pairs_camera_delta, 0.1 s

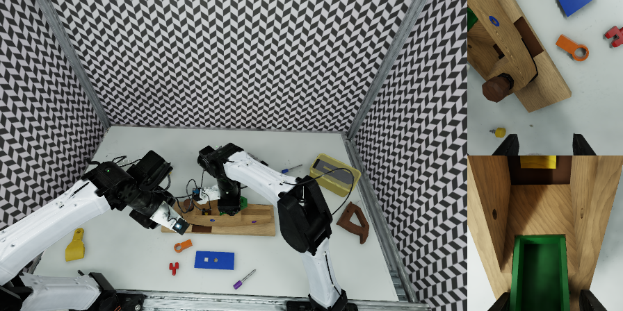R -7 166 810, 8 64 76, 2 -76 65, 54. L -197 166 697, 16 47 87, -55 77 -32, 45. Camera 817, 1 -65 -76

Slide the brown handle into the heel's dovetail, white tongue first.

R: position x=-2 y=-15 z=-20 rotation rx=-0.5 ry=+0.1 rz=-0.3 grip=+1 | L: position x=+0 y=+0 z=+0 grip=-1
